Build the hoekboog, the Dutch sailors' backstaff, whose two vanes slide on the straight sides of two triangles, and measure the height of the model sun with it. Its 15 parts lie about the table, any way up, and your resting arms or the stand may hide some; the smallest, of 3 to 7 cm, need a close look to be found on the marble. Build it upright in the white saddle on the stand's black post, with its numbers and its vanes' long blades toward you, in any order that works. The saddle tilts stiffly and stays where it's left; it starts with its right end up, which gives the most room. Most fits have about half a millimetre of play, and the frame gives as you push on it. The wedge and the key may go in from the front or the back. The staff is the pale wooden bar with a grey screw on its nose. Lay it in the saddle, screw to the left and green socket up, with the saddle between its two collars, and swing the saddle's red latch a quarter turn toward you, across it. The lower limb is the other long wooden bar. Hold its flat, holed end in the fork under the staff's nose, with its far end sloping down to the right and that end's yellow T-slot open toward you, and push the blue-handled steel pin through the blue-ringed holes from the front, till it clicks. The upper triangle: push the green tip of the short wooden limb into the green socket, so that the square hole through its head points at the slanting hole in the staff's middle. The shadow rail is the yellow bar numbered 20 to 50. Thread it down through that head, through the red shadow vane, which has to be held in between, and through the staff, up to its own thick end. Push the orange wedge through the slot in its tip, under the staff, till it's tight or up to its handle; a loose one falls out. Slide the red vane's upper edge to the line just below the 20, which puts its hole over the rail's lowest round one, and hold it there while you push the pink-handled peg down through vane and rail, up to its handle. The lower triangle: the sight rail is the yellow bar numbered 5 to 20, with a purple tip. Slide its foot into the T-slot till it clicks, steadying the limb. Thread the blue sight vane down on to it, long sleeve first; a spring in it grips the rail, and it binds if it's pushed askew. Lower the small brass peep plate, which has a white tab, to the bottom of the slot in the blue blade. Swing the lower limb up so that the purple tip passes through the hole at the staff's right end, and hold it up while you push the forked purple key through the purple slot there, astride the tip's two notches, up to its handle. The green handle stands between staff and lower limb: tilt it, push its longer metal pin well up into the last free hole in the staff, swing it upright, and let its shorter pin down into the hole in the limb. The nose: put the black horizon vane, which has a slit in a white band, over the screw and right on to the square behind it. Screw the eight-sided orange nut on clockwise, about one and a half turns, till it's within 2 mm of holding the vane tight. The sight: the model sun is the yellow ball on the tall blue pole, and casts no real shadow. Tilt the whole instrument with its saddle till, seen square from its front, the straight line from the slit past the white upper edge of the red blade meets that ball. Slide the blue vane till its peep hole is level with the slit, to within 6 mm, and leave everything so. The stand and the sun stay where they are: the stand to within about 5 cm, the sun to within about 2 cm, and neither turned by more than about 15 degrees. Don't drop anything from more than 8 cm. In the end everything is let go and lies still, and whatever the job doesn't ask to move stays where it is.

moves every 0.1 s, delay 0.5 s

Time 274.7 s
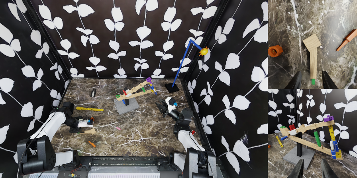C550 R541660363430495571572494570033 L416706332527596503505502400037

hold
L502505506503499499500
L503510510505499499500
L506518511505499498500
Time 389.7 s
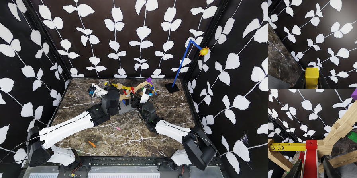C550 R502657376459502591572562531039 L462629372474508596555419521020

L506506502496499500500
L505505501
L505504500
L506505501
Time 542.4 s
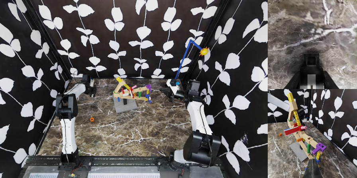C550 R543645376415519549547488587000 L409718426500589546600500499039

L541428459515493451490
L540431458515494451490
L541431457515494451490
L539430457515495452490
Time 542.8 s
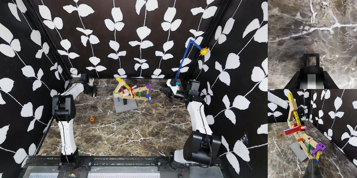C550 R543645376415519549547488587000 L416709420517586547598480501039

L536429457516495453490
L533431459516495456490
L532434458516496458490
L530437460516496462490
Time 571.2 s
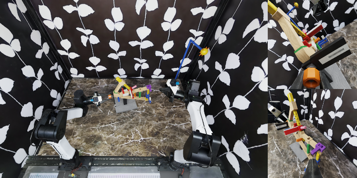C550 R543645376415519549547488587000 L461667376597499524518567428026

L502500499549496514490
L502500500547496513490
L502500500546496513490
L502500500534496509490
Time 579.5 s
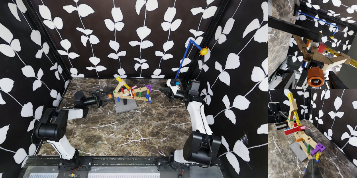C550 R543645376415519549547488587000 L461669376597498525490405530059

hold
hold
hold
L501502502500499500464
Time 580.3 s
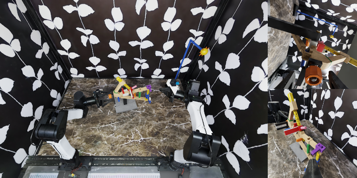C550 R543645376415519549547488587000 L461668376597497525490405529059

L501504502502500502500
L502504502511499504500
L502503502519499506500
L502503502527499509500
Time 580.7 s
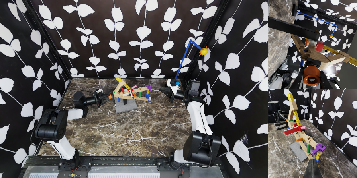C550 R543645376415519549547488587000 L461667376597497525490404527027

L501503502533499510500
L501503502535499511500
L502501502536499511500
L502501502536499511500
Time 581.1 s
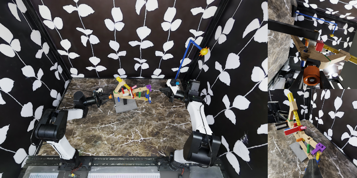C550 R543645376415519549547488587000 L461667376597497525491403521027

L502500502536499511500
L502500502537499511500
L502500502537499511500
L502500502537499511500
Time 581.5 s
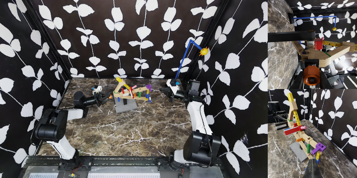C550 R543645376415519549547488587000 L461667376597497525500401490027

L502500502537499511500
L502499502537499511500
L502500502537499511500
L502499502537499511500
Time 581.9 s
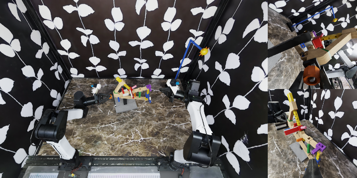C550 R543645376415519549547488587000 L461667376597498526510411456027

L502499502537499511500
L502499502537499511500
L502499502537500511500
L502499502537500511500
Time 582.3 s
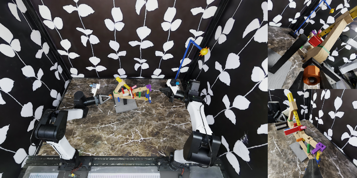C550 R543645376415519549547488587000 L461667376597498526518434427027

L502499501537500511500
L502500501536499511500
L502500502536499511500
L502500502536499511500
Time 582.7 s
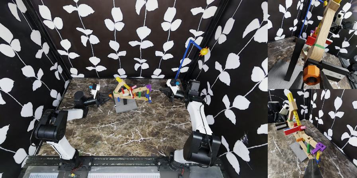C550 R543645376415519549547488587000 L462667376596498526524466409027

L502500501536500511500
L502500501536500511500
L502500501536500511500
L502501502536500511500
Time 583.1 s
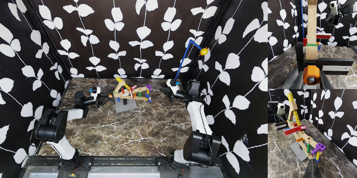C550 R543645376415519549547488587000 L462667376596498526527503404027

L502501502535499511500
L502501502535499511500
L502501502535500511500
L502501501535500511500
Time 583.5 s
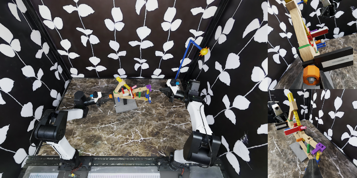C550 R543645376415519549547488587000 L462667376596498527525540412027

L502501501535500510500
L502501501535500510500
L502501501535500510500
L503501501536500511500
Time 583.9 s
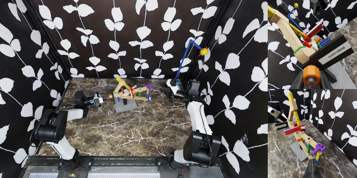C550 R543645376415519549547488587000 L462667376596498527520572433027

L503501501536500511500
L502501501536500511500
L502501501535500511500
L502501501535500511500
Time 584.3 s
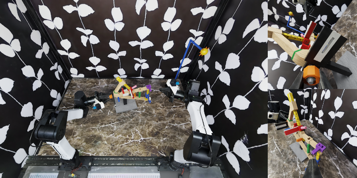C550 R543645376415519549547488587000 L462667376596498527513592463027

L502502501535500511500
L502502501533500510500
L503502501532500510500
L503502501523500507500
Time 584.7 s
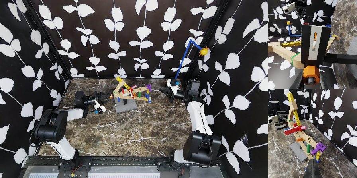C550 R543645376415519549547488587000 L462667376596498528503600499027

L502502501515501505500
L502502501507501503500
L502502501503501502500
L502502501
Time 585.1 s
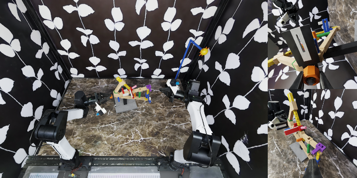C550 R543645376415519549547488587000 L463667376596497528493594534027

L502502501
L502502501
L502502501497501500500
L501502501
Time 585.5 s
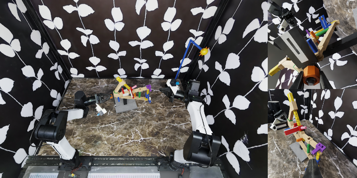C550 R543645376415519549547488587000 L463667376596497528488586550027

L501502500
L501502500
L501502500
L501501500499500500500
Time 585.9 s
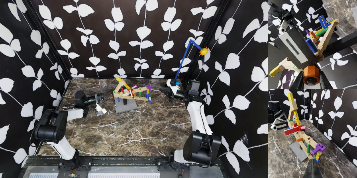C550 R543645376415519549547488587000 L463667376596498527488585551027

L501500500500500500500
L501500500501500500534
L501500500501500500534
L500500500501500500519
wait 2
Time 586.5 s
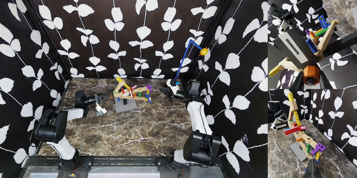C550 R543645376415519549547488587000 L463667376596498527488585551027

hold
hold
hold
hold
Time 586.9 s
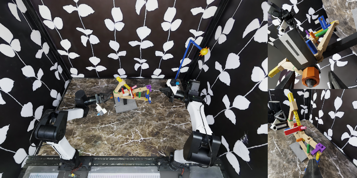C550 R543645376415519549547488587000 L463667376596498527488586550059

hold
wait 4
L500500500489500497500
L499500499479501494500
L499500499466501490500
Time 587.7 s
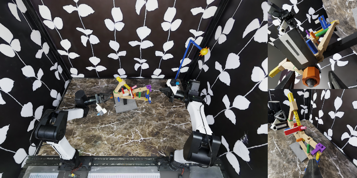C550 R543645376415519549547488587000 L463667376596498527488585551059

L498501499457501488500
L499502498453501487500
L499502498451501487500
L499503498451501487500
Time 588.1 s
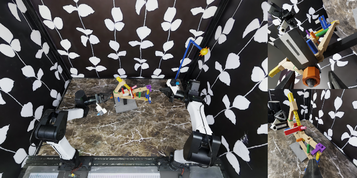C550 R543645376415519549547488587000 L463667376596498527489587548059

L499503498451501487500
L499503498451501487500
L499503498451501487500
L499503498451501487500
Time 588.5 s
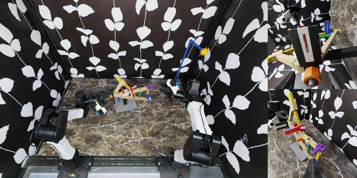C550 R543645376415519549547488587000 L463666376596497527499599514059

L499503498451501487500
L499503498452501487500
L499503498454501488500
L499503498465500491500
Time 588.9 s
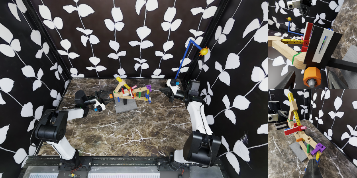C550 R543645376415519549547488587000 L463666376596497527510595471059

L499503498475500494500
L499503498484500496500
L499503498490500498500
L499503498493499499500
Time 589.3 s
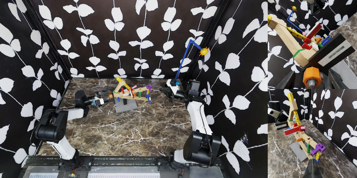C550 R543645376415519549547488587000 L463666376596498527520573434059

L499503498495499499500
L499503498496499500500
L500502498497500500500
hold
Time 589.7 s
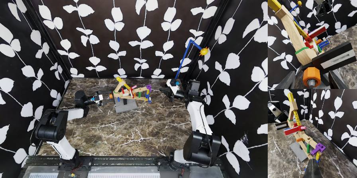C550 R543645376415519549547488587000 L463666376596498527523555420059

hold
L500498499
L500498499
L500497499
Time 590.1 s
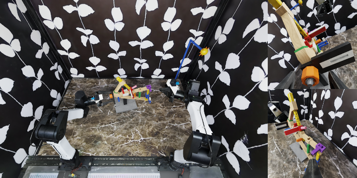C550 R543645376415519549547488587000 L463667376596498527524552418059

L500497499
L500497500
hold
hold
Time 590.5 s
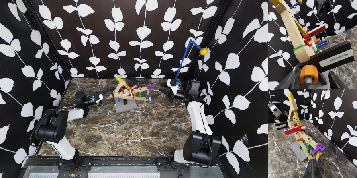C550 R543645376415519549547488587000 L463667376596499527524550417059

hold
L500499501501500500464
L500499502501500500464
L500499503501500500481
L500499503
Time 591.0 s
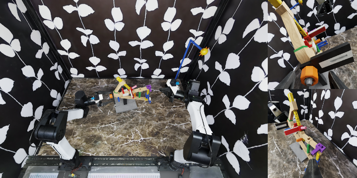C550 R543645376415519549547488587000 L463667375596499527524551417059

L500499502502500500500
L500499502503500501500
L500500502510500503500
L500500502516500505500
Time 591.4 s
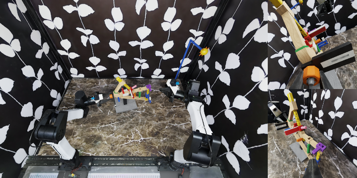C550 R543645376415519549547488587000 L463667376596499527524551417027

L501499502525499507500
L501499502531499509500
L501500501532499509500
L501500501532499509500
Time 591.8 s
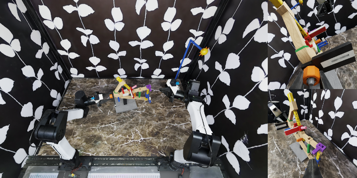C550 R543645376415519549547488587000 L463667376596498527524552418027

L502500501524500507500
L501500501516500505500
L501500501509500503500
L501500502505500502500
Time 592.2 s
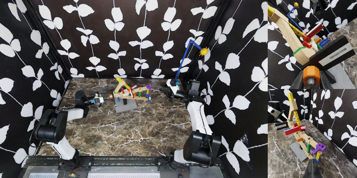C550 R543645376415519549547488587000 L463667376596498527520570432027

hold
hold
hold
hold
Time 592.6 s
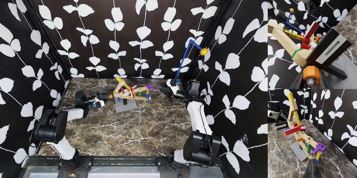C550 R543645376415519549547488587000 L463667376596498527516585449027

hold
hold
hold
L500500499
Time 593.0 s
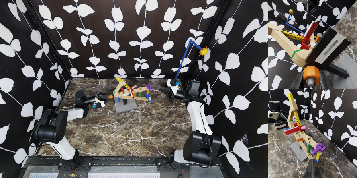C550 R543645376415519549547488587000 L463667376596499527515586452027

L501500499
L501500499499500500518
L501500499499500500518
L501500499500501500511
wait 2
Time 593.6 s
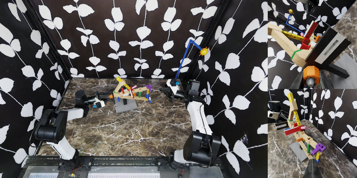C550 R543645376415519549547488587000 L463667376596499527515587452027

hold
hold
hold
hold
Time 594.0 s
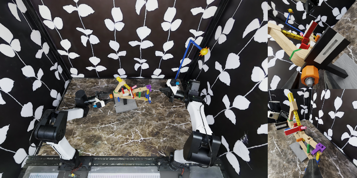C550 R543645376415519549547488587000 L463667376596499527514586451044

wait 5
R501504505493506498514 L498501498
R503508510485512496509 L497501496500502501500
R503506516477520492518 L488501493499503500500
R500502519473526489510 L480500491498503500500
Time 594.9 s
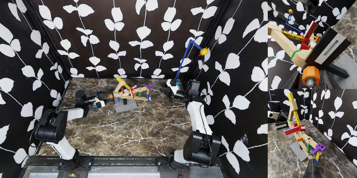C550 R543645376415519549547488587000 L463667376596499527514586452044

R497501520470530487521 L471498491495501498500
R498507520468534487515 L467497491491499497500
R500517520468535487520 L471496492484498494500
R501527521468535487513 L477495494478498491500
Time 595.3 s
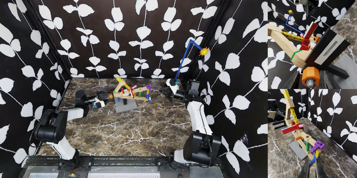C550 R543647377418524552552493585013 L463667375597499525514587452044

R502534518471535486507 L481494496472497488500
R503534516474534486500 L482495498468497486500
R503529511479531485500 L481498501463496485500
R503522509484529485500 L480500503459496483500
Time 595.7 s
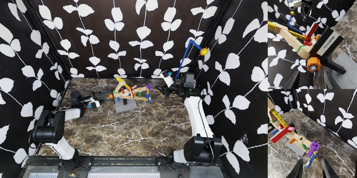C550 R539642383435546561569502572038 L456665375597498525515585450044

R501516507489525486500 L479503505456496482500
R499512505492521487500 L477505506454495481500
R497507506495515490500 L477505507457494482500
R496504506498509494500 L478504508461493483500
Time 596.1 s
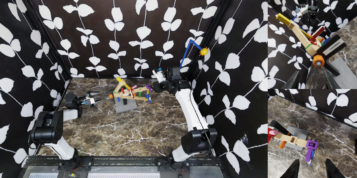C550 R534650388459569560587508549048 L450661373596494528524571433044

R500502505499506496500 L482503507472494488500
R502502503500505497500 L485502505481494492500
R502500504500504498500 L489502504488495495500
R501501504500503498500 L492502503492495496500
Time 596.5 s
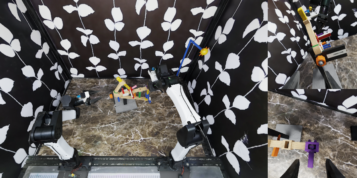C550 R531654390479579557595502532048 L445659374594491532533539414044

R500501504 L493503503494495497500
R500501504 L493503503495495497500
R500501503 L493504503495495497500
R500500502 L493503502496495497500
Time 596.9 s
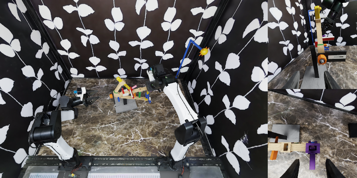C550 R530654390484581556596499528048 L441659375593491537537514408044

L494502502497496498500
L496500502499497499500
L498499501
hold
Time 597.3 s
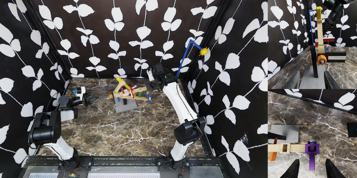C550 R530655391486581556596498527048 L441659376592491537538511408044

hold
hold
hold
hold
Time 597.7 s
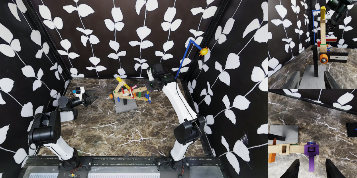C550 R530654391487581557597498526048 L440659376591490541542508409044

R499501504502499501500
R497502508503499501500
R496507512503499501500
R496512513503499501500
R496516513
R497513509
R498510508
